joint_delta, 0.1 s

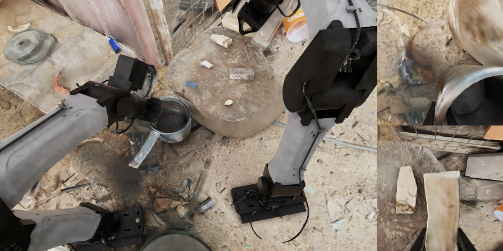R joints -7 113 118 -78 -9 -48, 433 -256 226, 31 13 -94, 66 -74 12, 37. L joints -31 86 57 -36 0 -6, 297 52 98, 36 -21 -91, -44 -90 4, 12. Camera -12 -33 643, 40 -2 -92, -18 -98 -5

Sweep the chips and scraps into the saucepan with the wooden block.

R498505497495491506463 L500500500500500500488
